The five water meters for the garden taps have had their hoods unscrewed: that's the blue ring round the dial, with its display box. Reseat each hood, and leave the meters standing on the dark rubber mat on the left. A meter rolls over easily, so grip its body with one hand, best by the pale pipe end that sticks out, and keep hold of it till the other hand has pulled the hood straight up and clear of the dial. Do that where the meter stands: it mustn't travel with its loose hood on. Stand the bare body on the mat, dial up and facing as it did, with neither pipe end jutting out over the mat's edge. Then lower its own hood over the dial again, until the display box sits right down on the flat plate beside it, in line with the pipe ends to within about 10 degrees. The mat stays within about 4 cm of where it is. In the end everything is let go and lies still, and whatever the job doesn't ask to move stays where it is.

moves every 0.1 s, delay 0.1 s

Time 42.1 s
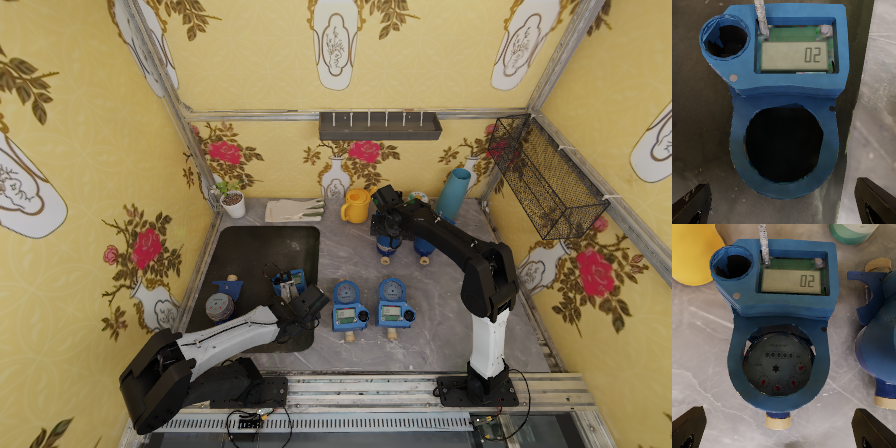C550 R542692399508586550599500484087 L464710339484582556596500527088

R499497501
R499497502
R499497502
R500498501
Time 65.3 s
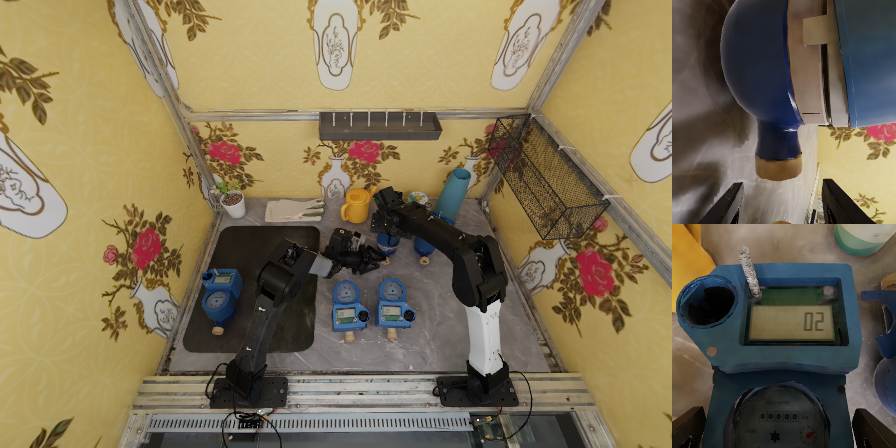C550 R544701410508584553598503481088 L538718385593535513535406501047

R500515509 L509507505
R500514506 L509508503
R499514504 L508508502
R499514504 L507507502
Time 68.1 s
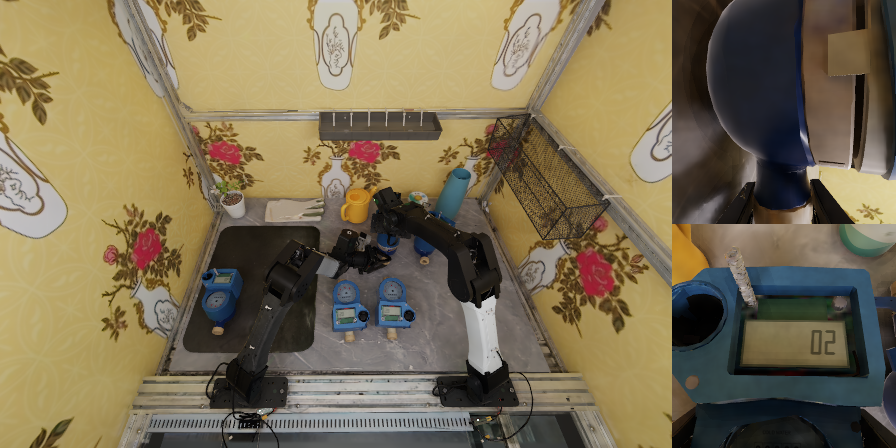C550 R544705412508585552598502482086 L543721387593535515535406502031

R502490499
R502484500
R501476500
R501469500
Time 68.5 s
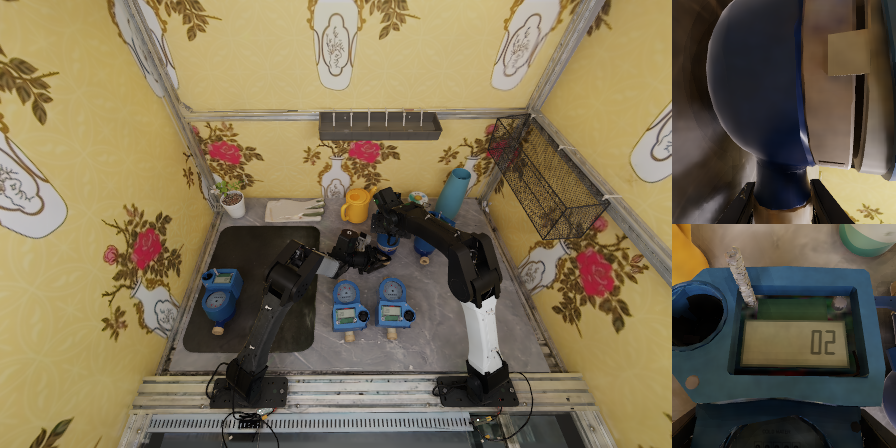C550 R544704412508585552598501482086 L543721387593535515535406502031

R500466503
R500468502
R500475501
R501481499
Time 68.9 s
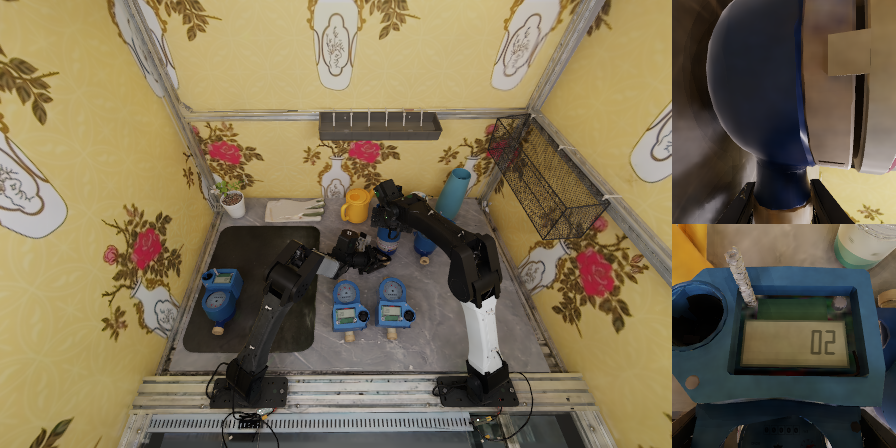C550 R544697413508585552598502482086 L543721387593535515535406502031

R501487499
R500490500
R500491501
R499491502
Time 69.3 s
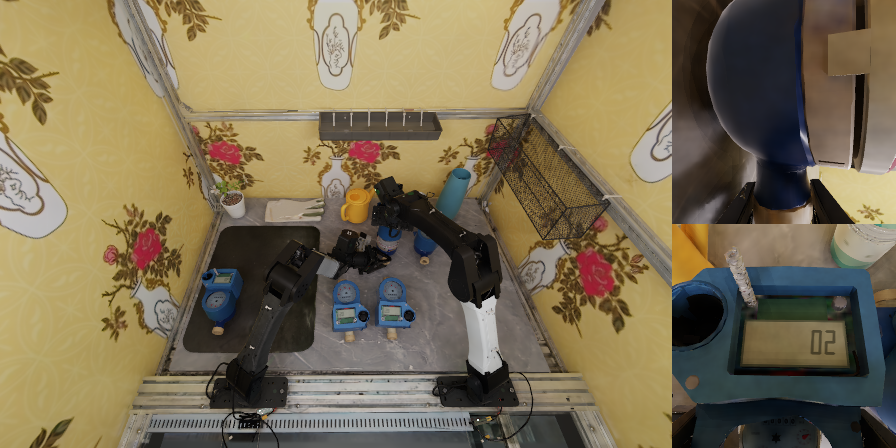C550 R544695412508585551598501482086 L543721387593535515535406502031

R499491502
R499491502
R499492502
R500495502
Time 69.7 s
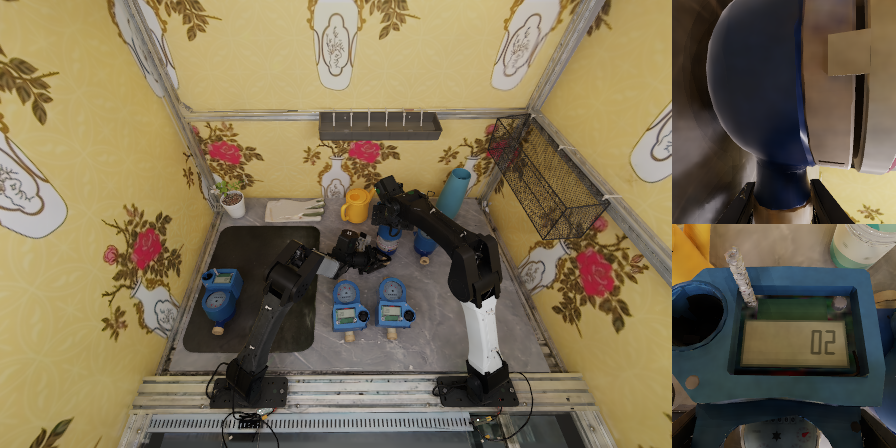C550 R544694412508585552598502482086 L543721387593535515535406502031

R500498501
hold
hold
hold
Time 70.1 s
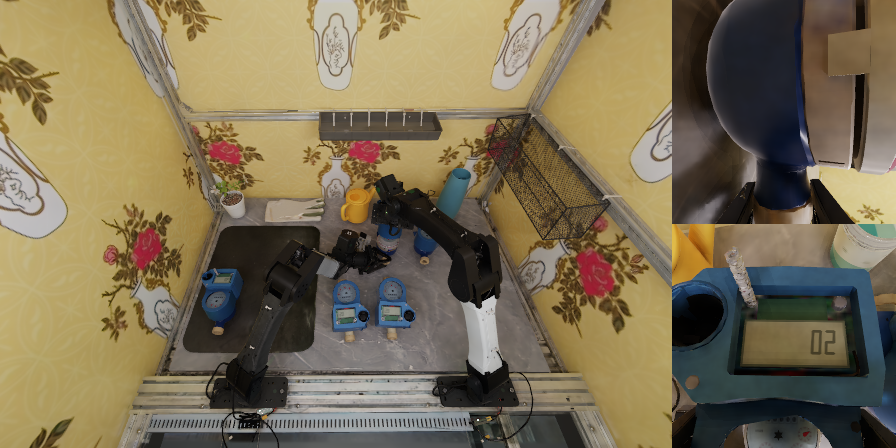C550 R544693413508585552598502482086 L543721387593535515535406502031

hold
hold
R505497498 L500500499500500500516
R510493496 L500500499500500500516
R532479491 L499499500500500500512
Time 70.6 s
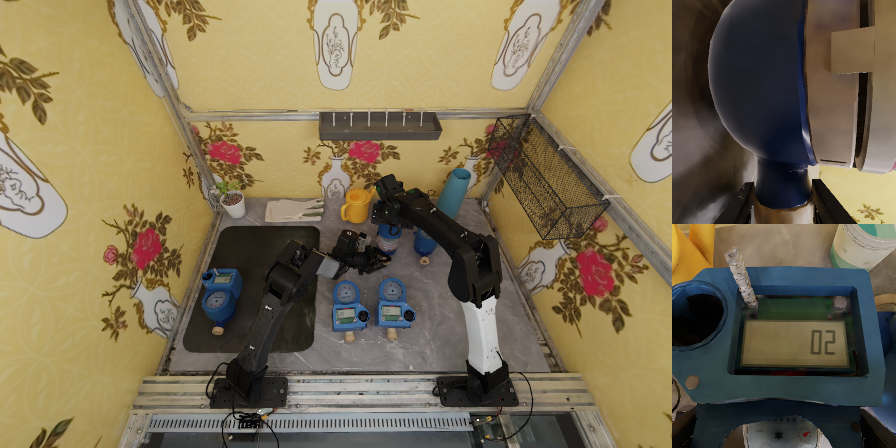C550 R544693413508585552598502482086 L543721387593535515535406502039

R553466486 L497496503
R569452483 L492495502
R573441483503500500490 L488493500
R562445484503498500490 L483490500
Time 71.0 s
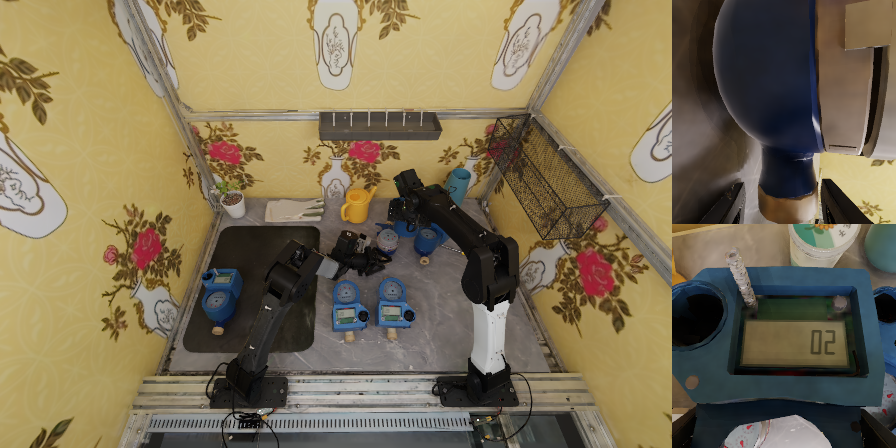C550 R561686411511586551598501478086 L542721385593535513535406502045

R551457482500495500490 L479487503
R536472484498494500490 L479483506504498500500
R525477486498493501490 L482480507507498501500
R511481489499494501490 L485474508510499503500
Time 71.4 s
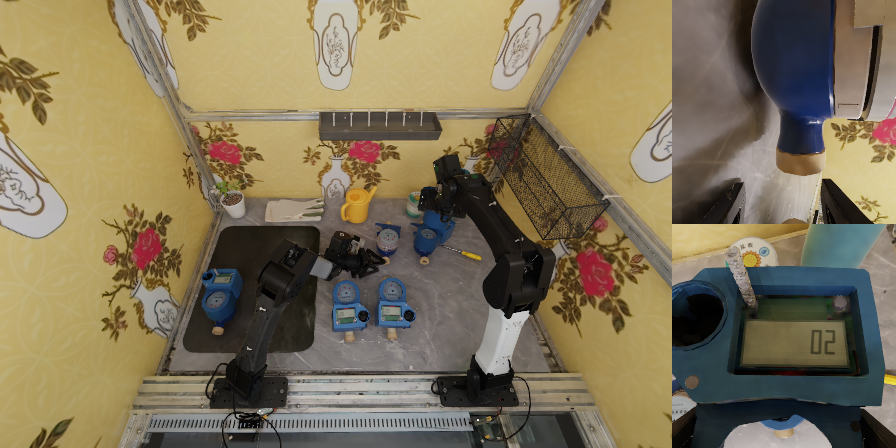C550 R581674409513585551597500476086 L536721383592537513537407505045

R501481491501494502490 L486471509513499505500
R496482494503495502490 L486468510519498512500
R495484495503496502490 L485470512523496518500
R496484495503497502490 L492474513527495525510
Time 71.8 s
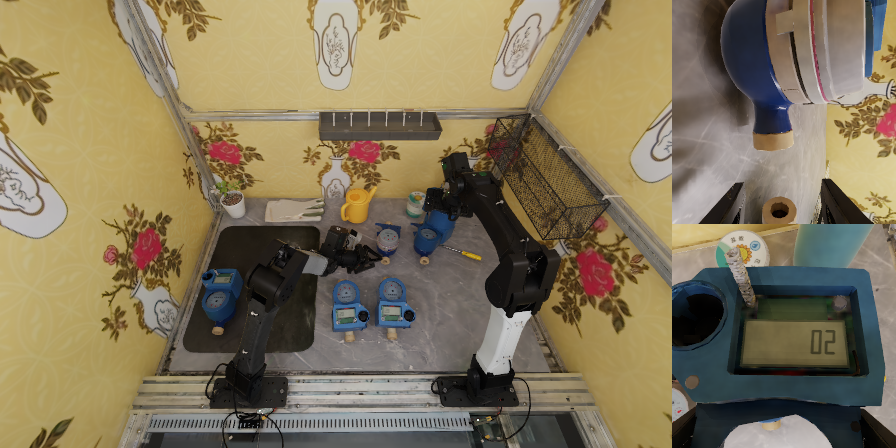C550 R583673408512586549598499478086 L532713383590542516543410495045

R496484495504497502490 L499479513530495530510
R497485497504498502490 L509484515532496535526
R498489498503499502490 L514483518533496537521
R499497500 L512481523533496539524
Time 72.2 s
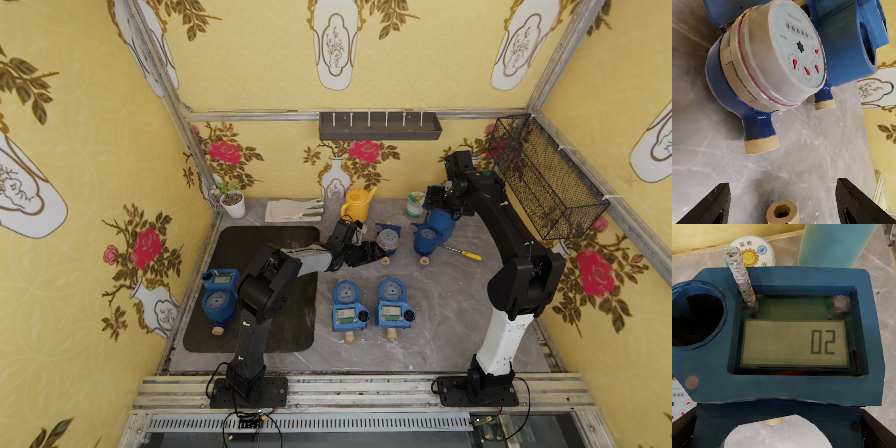C550 R583669406509585551598501480086 L534707384576558529565428474070

R499504502 L507479526533494539514
R499505502 L502481528531494537507
R500505502 L498488527528493536500
R500505502 L494499527522493532500
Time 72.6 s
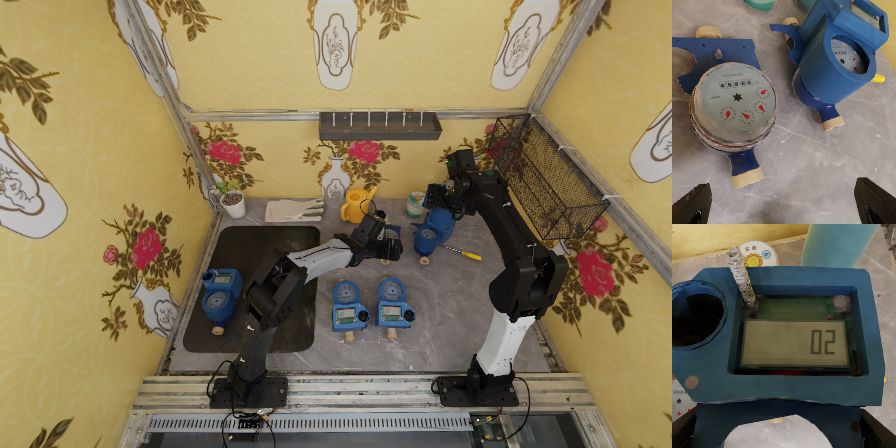C550 R582668406508585552598502481086 L541697387557567548582462456088

R500505502 L492505527518493529500
R500505502 L491509530514494521500
R500505502 L493508534512494514500
R500504502 L496507532509495508500
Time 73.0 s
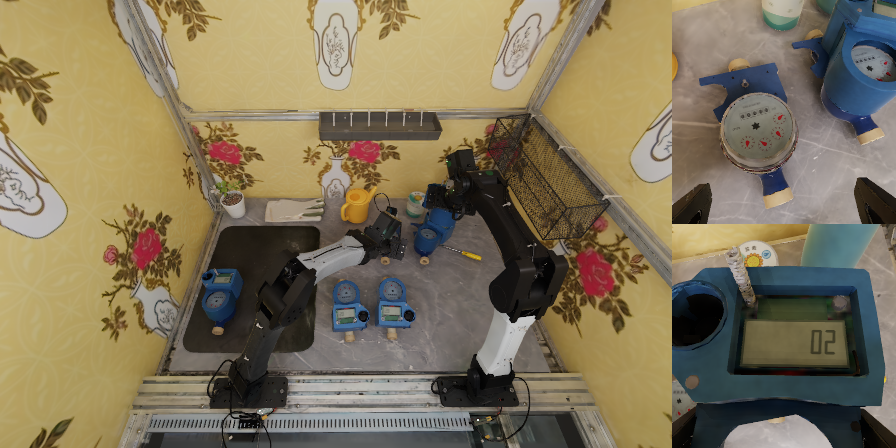C550 R582668406508585552598502481086 L541697392540570559588489454088

R500505502 L499505528507496504500
R500504502 L498502523506496502500
R500503502 L496499520505495501500
R500502501 L497498518505495500500
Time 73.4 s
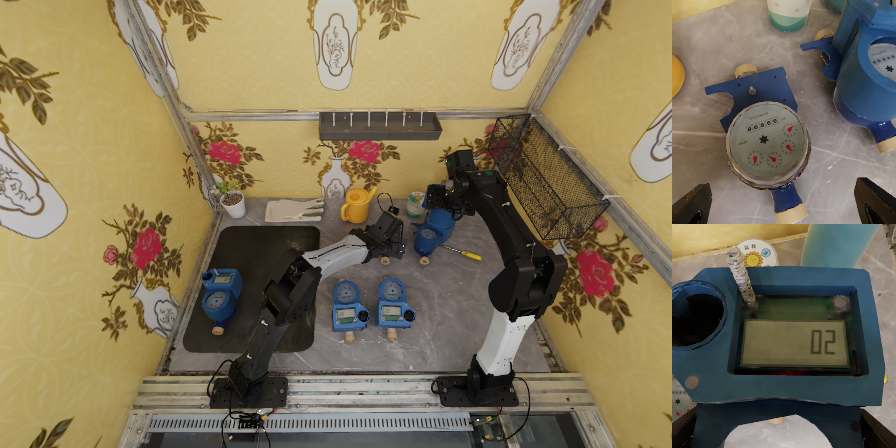C550 R582669406508585552598502481086 L542699395537570561588495453088

L499498517505495500500
L499498517505495500500
L499498516505495500500
L498499514504496500500
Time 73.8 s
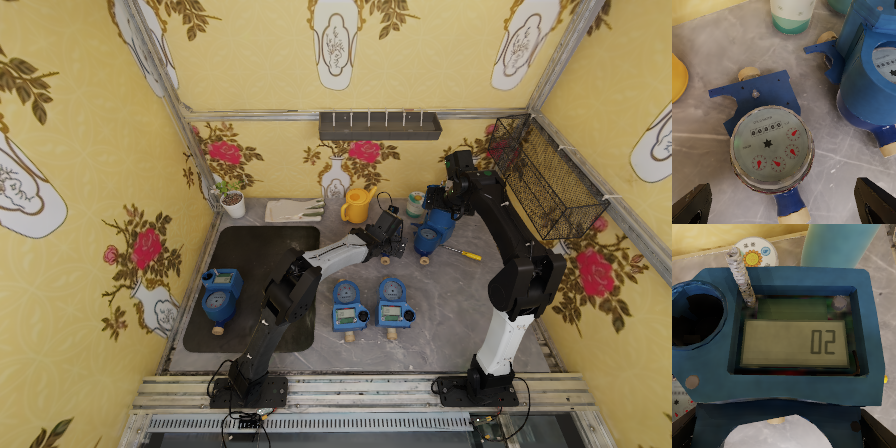C550 R582669406508585551598502481086 L541699397536569562589496454088

L498499510503497500500
L499497506502498499500
L501496503
L502497500
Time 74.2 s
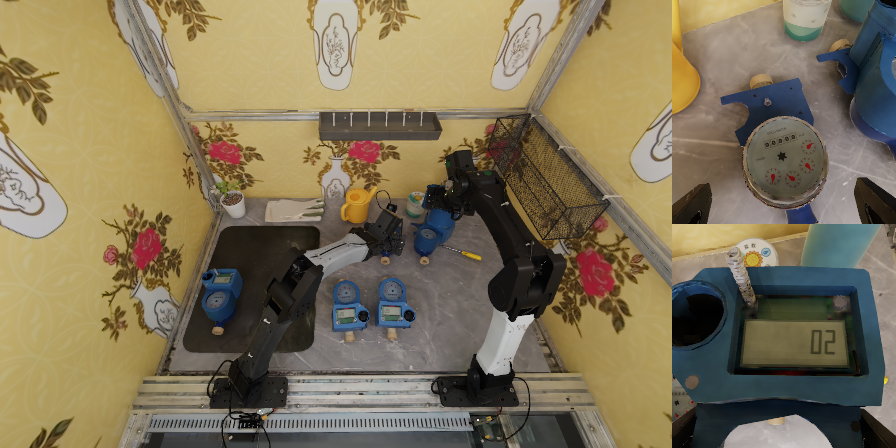C550 R582669407508585552598502481086 L540699400533568565590497457088

L502498499
L502499499
hold
hold
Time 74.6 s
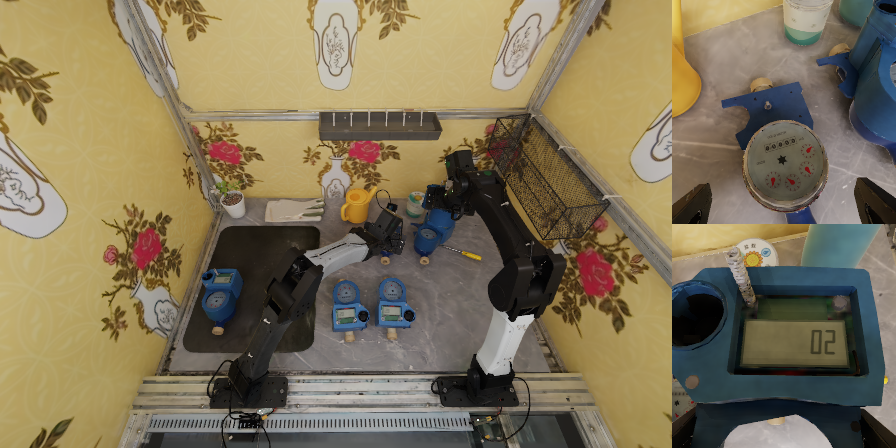C550 R582669407508585552598502481086 L541699400534567566590497457088

hold
L501501498
L501501498
L501501498
L500501498
L500501498
L501507500
L503513501
L504521504
L506529507
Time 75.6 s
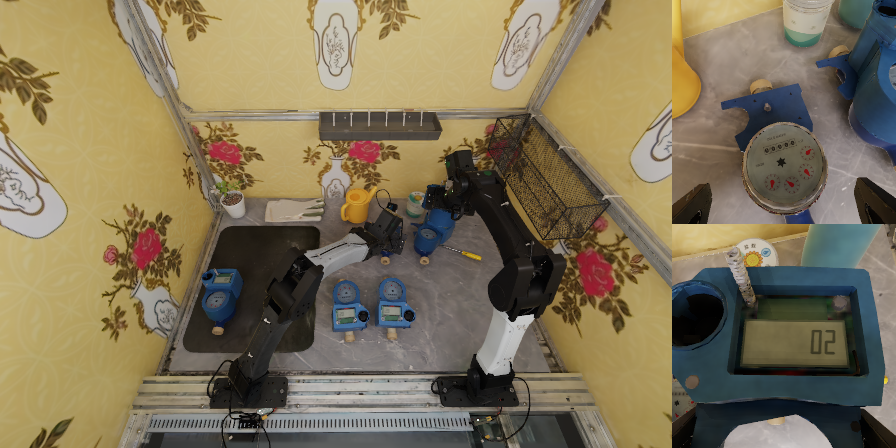C550 R582669407508585552598502481086 L541699400534567566590497457088

L506531509
L507528511
L507518512
L507509513
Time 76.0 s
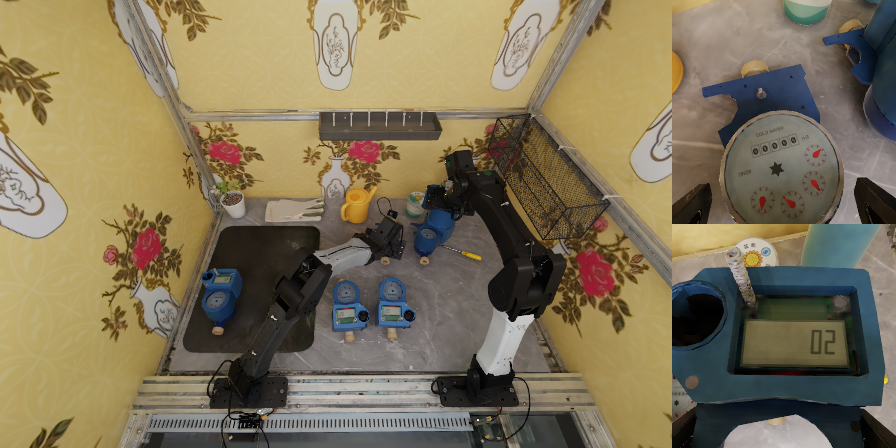C550 R582669407508585551598502481086 L543710402532569565590498457088

L504503511502501498500
L503502510
L501502507
L500502506
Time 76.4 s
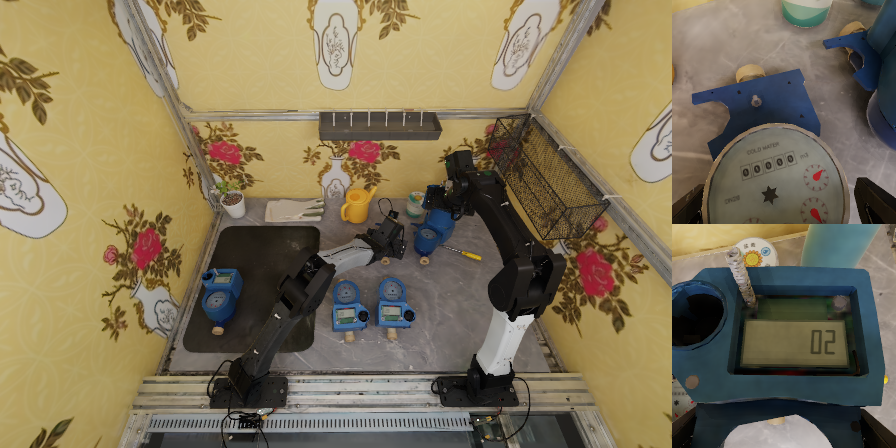C550 R582669407508585551598502481086 L544712404533568566590497457088

L499503504
L499502504
L499502504
L499502503
L499502503
L499501502
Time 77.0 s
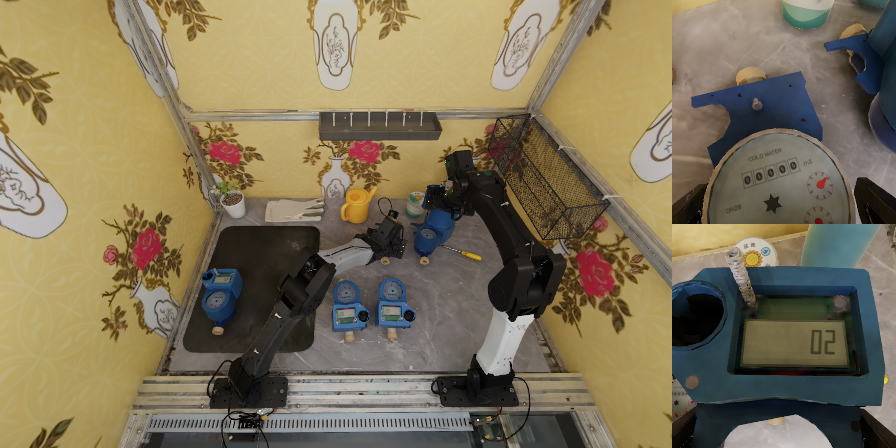C550 R582669407508585551598502481086 L544712405534567566590497457088

hold
hold
hold
hold
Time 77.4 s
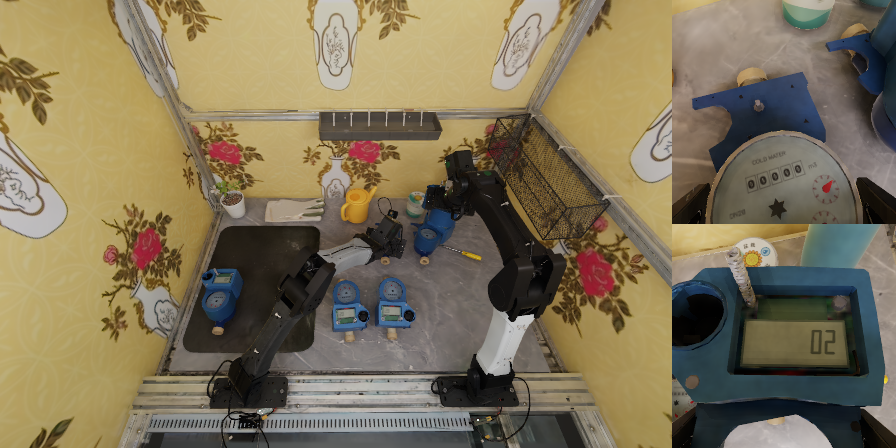C550 R582669407508585551598502481086 L544713406534567566590497456088

hold
L500500500500499500470
L500500500500499500470
L500500500500499500482
L500500500500499500481
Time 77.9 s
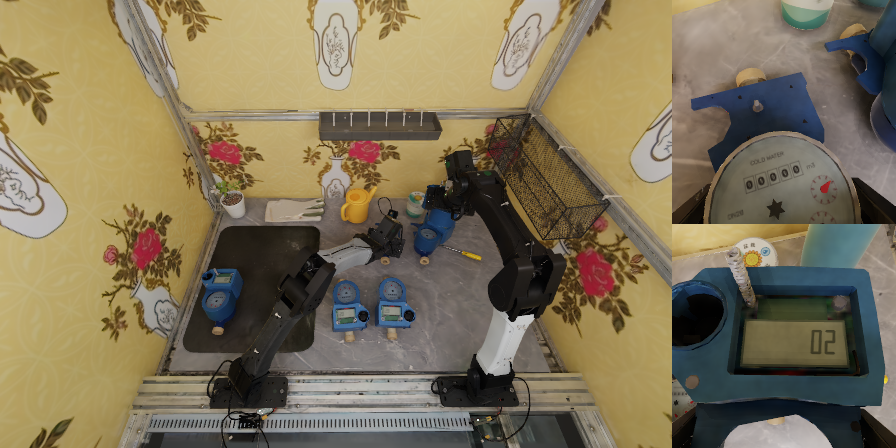C550 R582669407508585551598502481086 L544712406534567565590497456078

L500500500500499500481
L499494499
L499488499
L498473497
L496458496
L495441495
L495424495
L497414496504499496490
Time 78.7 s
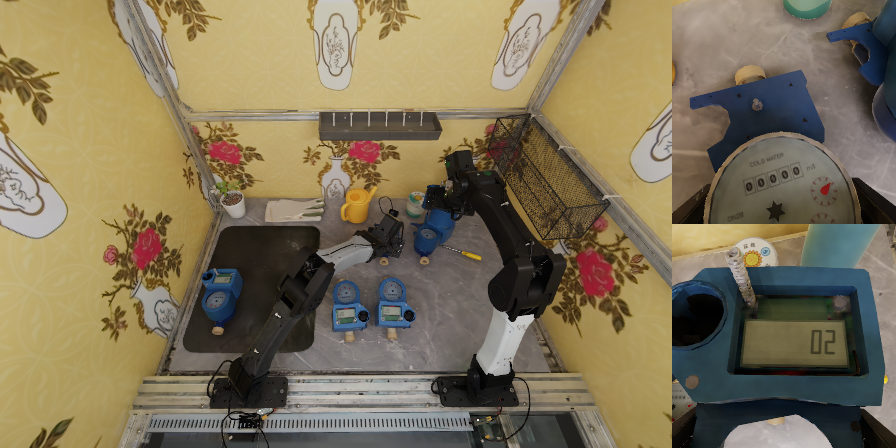C550 R582669407508585551598502481086 L543712404531572562590499456078

L499406498507499493490
L503408502510499490490
L506411506512499488490
L508412508514499487490
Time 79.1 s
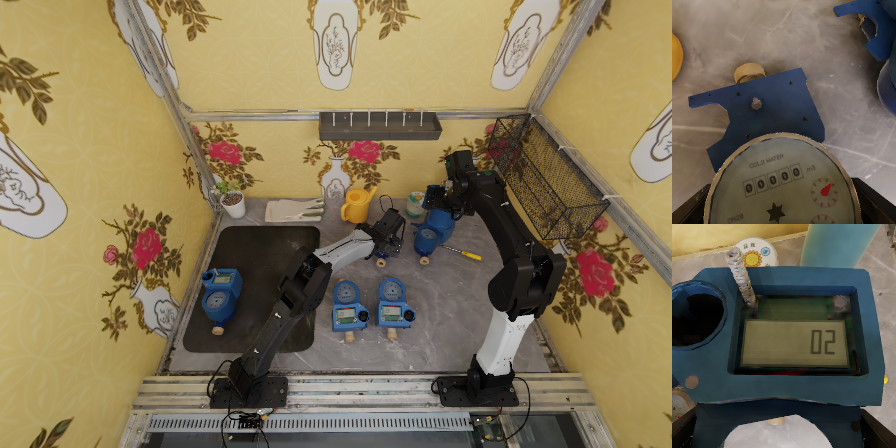C550 R582669407508585551598502481086 L540710401525579556590503455078

L510413510515499486490
L510413511516499485490
L511413511516499485490
L511414511516499485490
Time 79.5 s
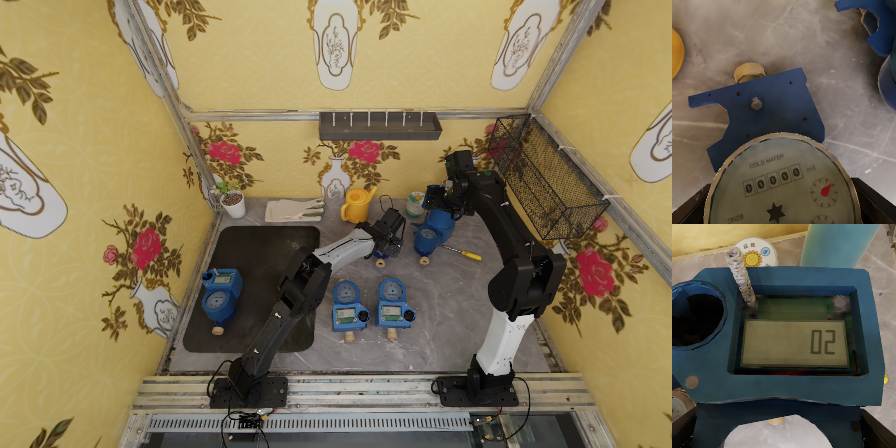C550 R582669407508585551598502481086 L539709400525580555589503455078

L511416511516499485490
L509424511515499487490
L507439510512499489490
L505458508509499492490
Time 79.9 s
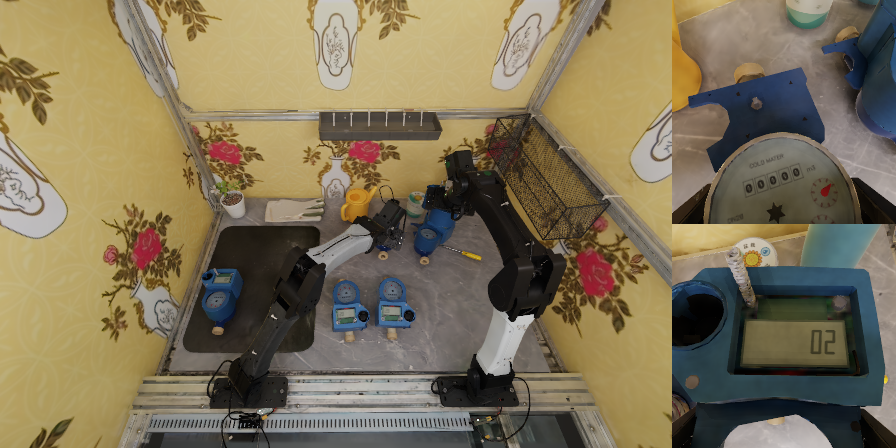C550 R582669407508585551598502481086 L541696402530574560590500456078

L503480506506499495490
L501499503
L499511501
L498515499498500503490
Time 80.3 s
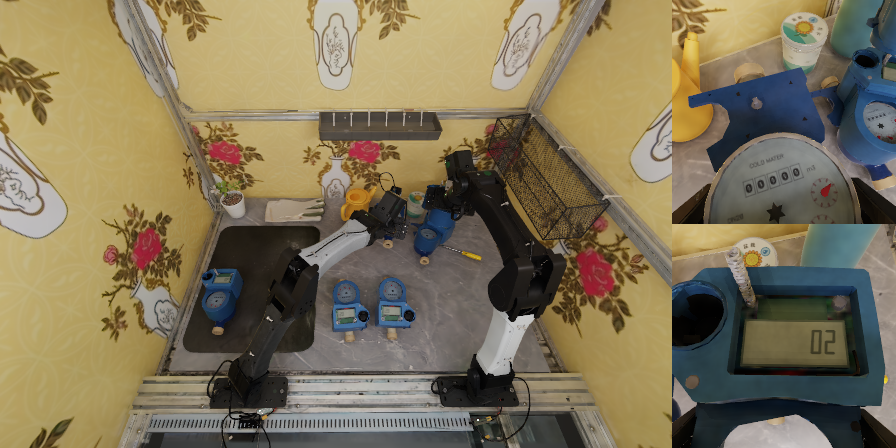C550 R582669407508585551598502481086 L542684404535566567590496456078

L499515499498500503490
L499514499498500502490
L499514499498500502490
L499512499
L500508500
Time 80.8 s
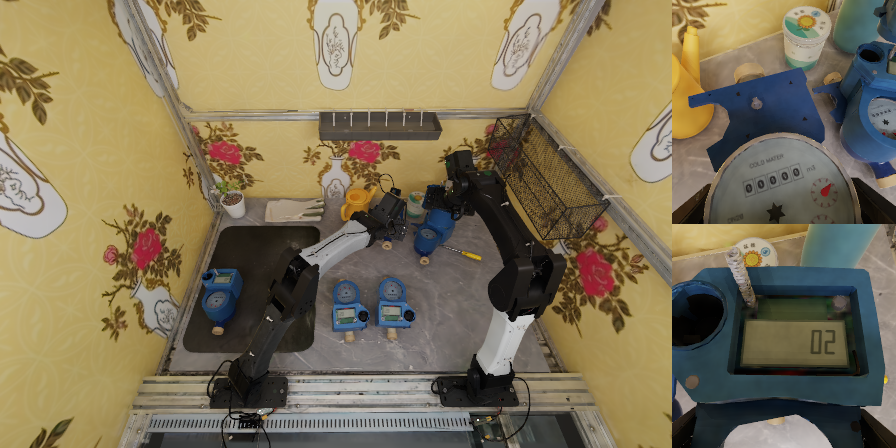C550 R582669406508585552598502481086 L542686404534567566590497457078

L501504501
L501504500
R492503499501500499490 L494503498
R483507498503500499490 L485502496
R461517497506501499490 L463499490498500500490
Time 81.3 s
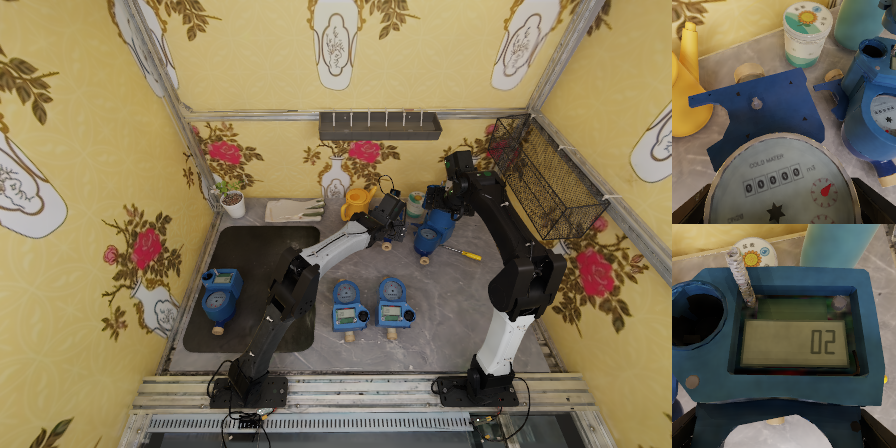C550 R582670406509585552598502480086 L542689403533568566590497457078

R443524498509501499490 L442486485498500499490
R433529501511503499490 L425468488500500496490
R432530506512504499490 L421453496504500493490
R437529511513507499490 L422452501507500492490
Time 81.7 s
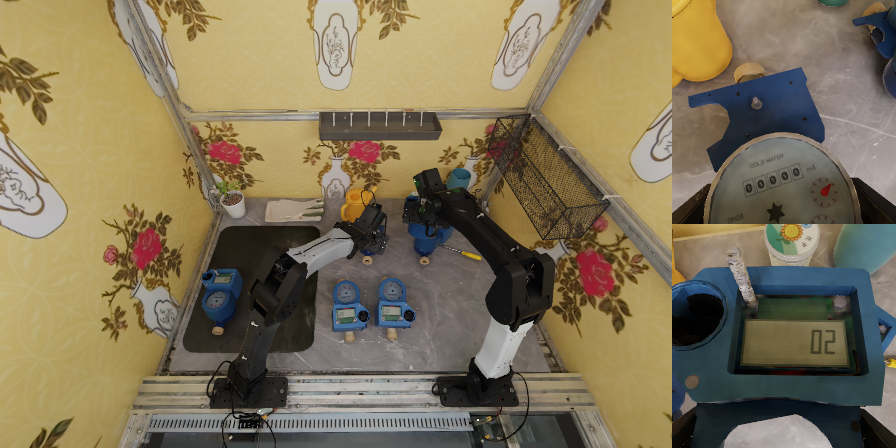C550 R563679401509583555599500484086 L522697397528576559591499459078

R440532514513508499490 L426463500507502493490
R441542515510509498490 L428482496504505495490
R440552512506508496490 L428498493501507497490
R440552509504508496490 L428507493499507499490
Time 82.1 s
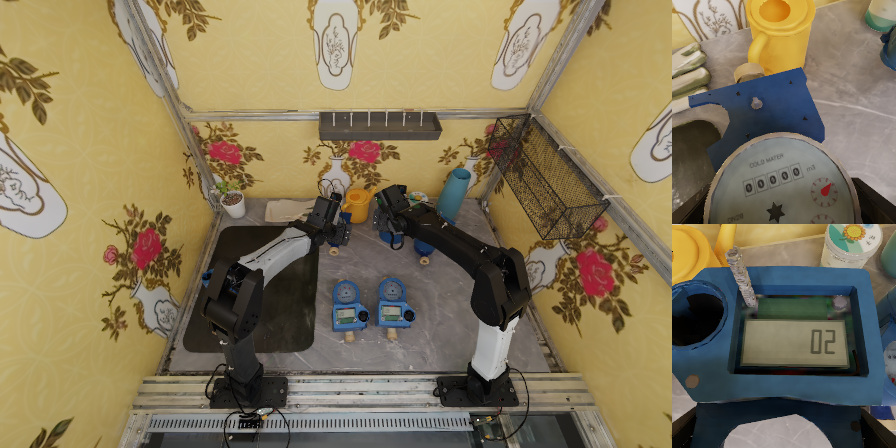C550 R544684402509576565598503483086 L497687398527570566594497465078

R438544509505507497490 L429509494500507499490
R439533509506507498490 L431506496502508498490
R441529508506507498490 L434503497504509497490
R450529505504506496490 L437502498505510497490
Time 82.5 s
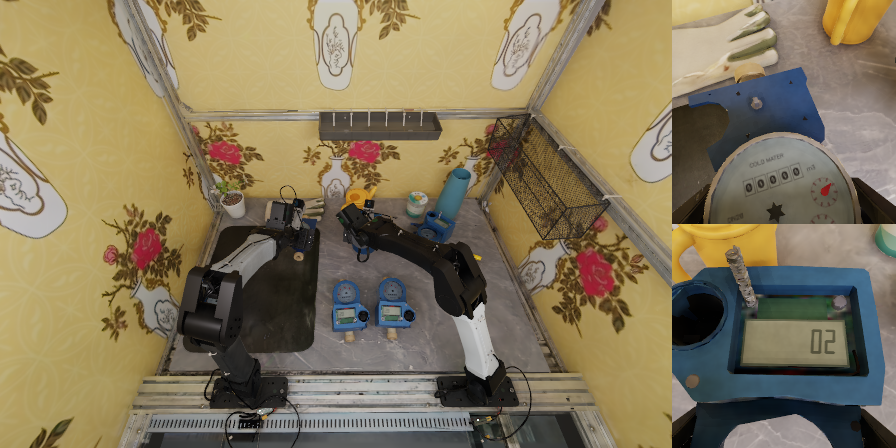C550 R518700403511574567598502481086 L463694397521574564595499470078

R460533500501506494490 L440503498505511497490
R474534497499506492490 L449504498505512496490
R483533496498505492490 L456506497504513496490
R495533496498505491490 L471509497503514495490
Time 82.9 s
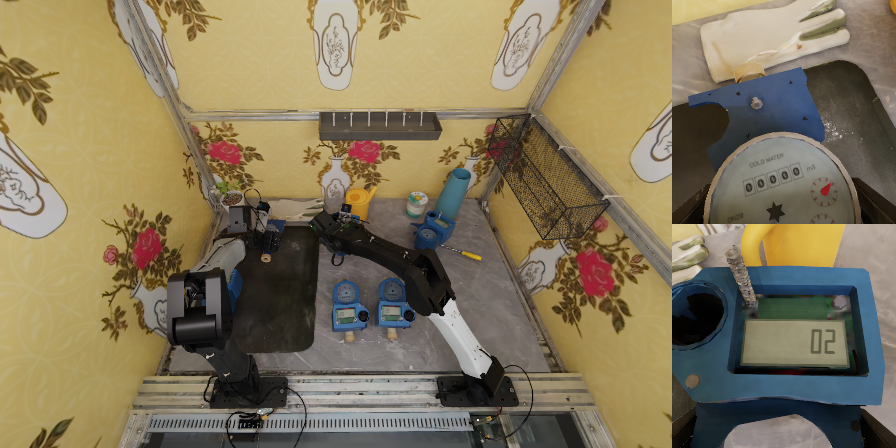C550 R501705404510571570598506479086 L435696398516572567596503474078

R502534496498504491490 L481515497502514494490
R507532497498504491490 L498521498500514492490
R508529498498503492490 L509523498499514491490
R508525498498502492490 L517520498500513490490
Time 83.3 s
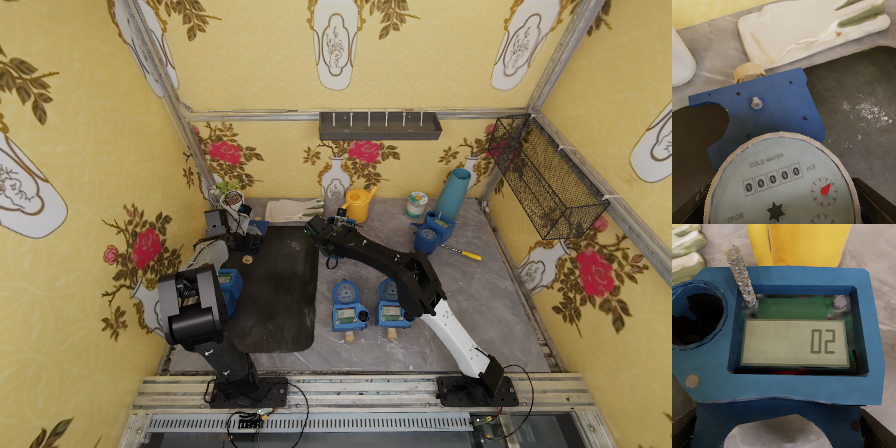C550 R498709404512571569597505477086 L422699398514571569596507473078

R507523498499502492490 L521516497500512490490
R507523498499502492490 L520512496500511490490
R507523498499502492490 L519510497499510490490
R507523498498502492490 L518509497499510490490
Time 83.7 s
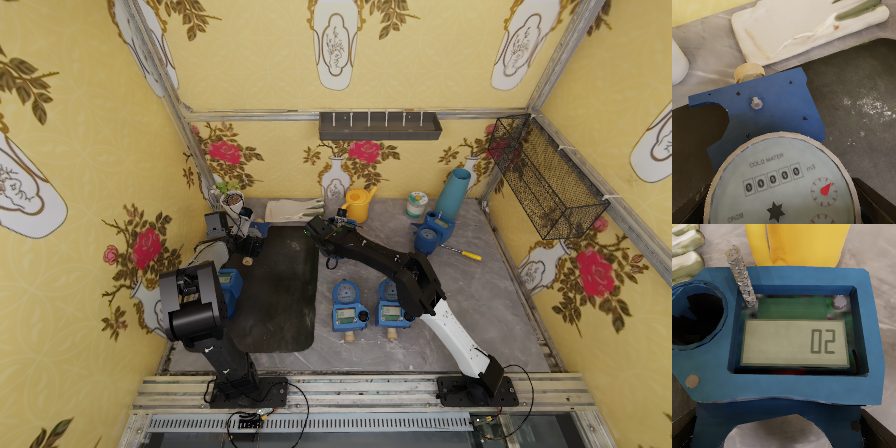C550 R499709404513571569597505477086 L422701398516571569595507470078

R507523498498501492490 L518510496499509490490
R506521497498501493490 L518510496498509490490
R504512497499500495490 L518510496498509490490
R503502498 L517509495498508490490
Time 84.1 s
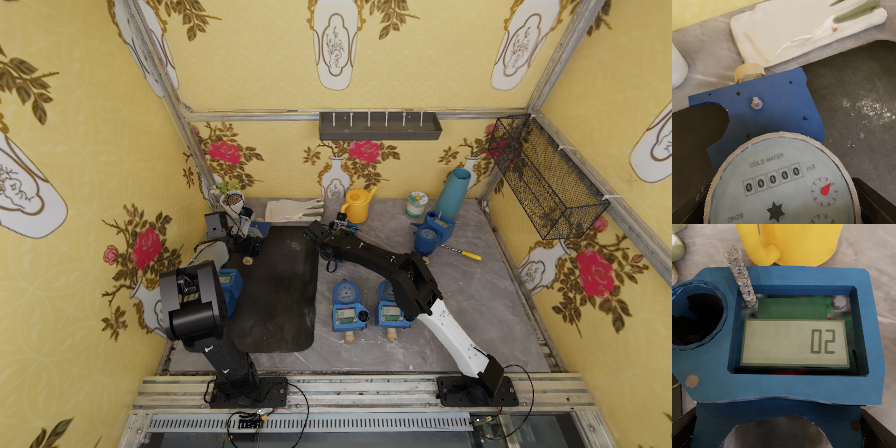C550 R500715403517572568597500476086 L423702398518570569595507469078

R502498499 L516505495499507491490
R502498499 L514500496500506493490
R502499499 L512498497500505494490
L509498498500504496490
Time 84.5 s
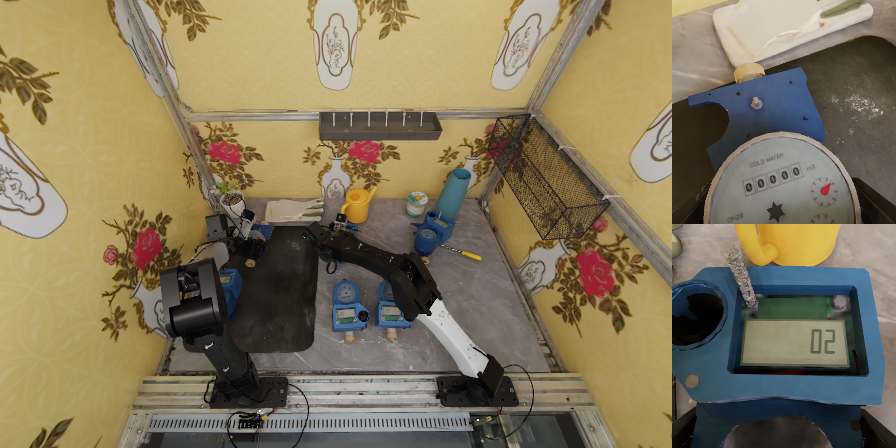C550 R500715403518571568597499475086 L425704397524570567594502465078

L506498498500503497490
R500496500 L504499499
R499495501 L502500498
R499495501
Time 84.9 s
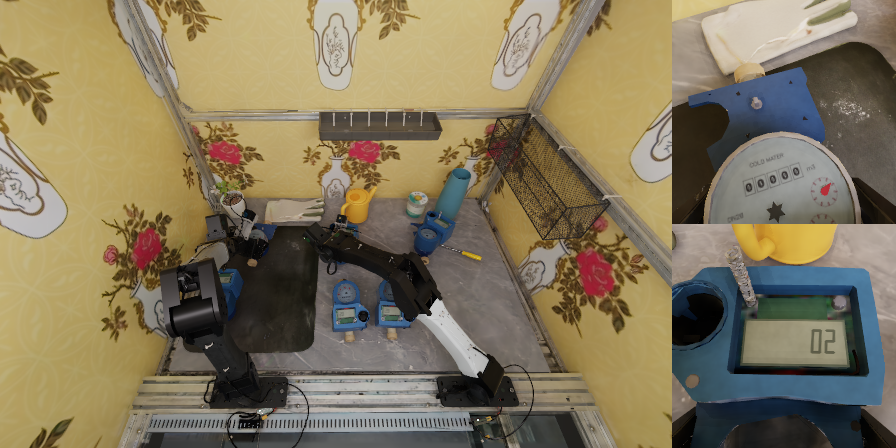C550 R501716403519571568597497475086 L427703397528569567593499462078

R499495501
R499495501
R499495501
R499496500
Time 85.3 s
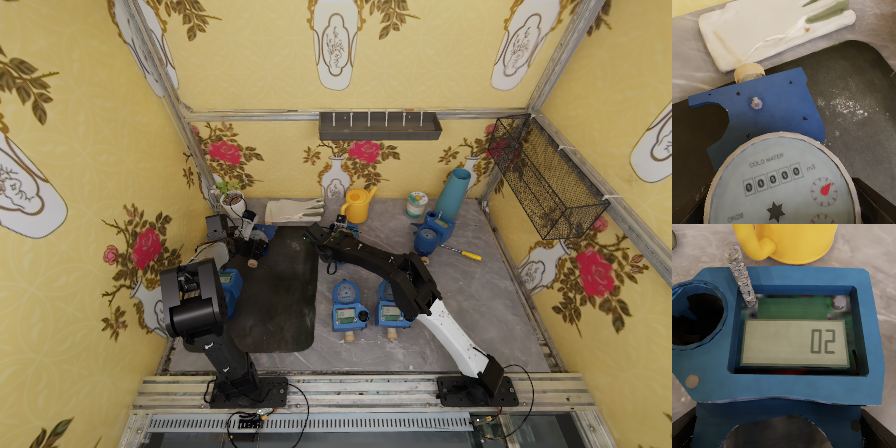C550 R501716403519571568597497476086 L427704397528569566592499462078

R499496501
R499496501 L499508501
R499496501 L499517501
R499496501 L499521501
R499496500 L499523501
R499499500 L499519502
